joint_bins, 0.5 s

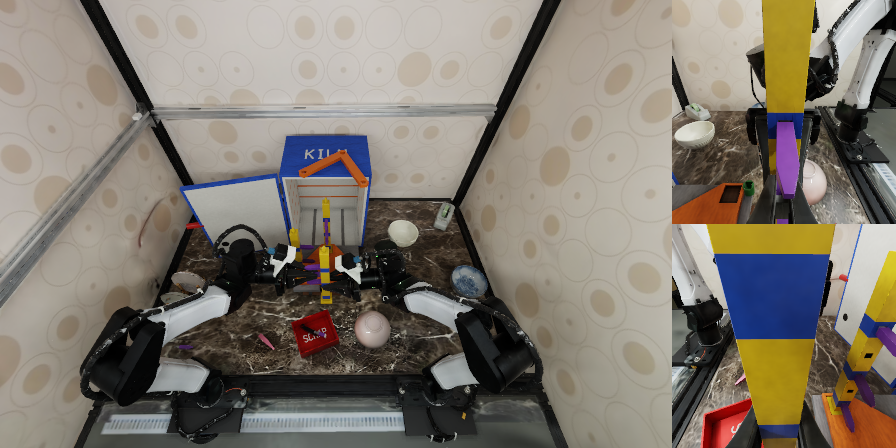R joints 29 81 37 22 -60 -20, 232 -13 204, 0 99 -17, 100 0 0, 22. L joints -27 78 35 34 64 7, 233 25 249, -1 -100 -5, -100 1 1, 9. Camera -145 -36 907, 64 0 -77, -1 -100 0

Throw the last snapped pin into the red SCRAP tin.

128 128 128 128 129 128 0 140 123 126 120 139 134 0
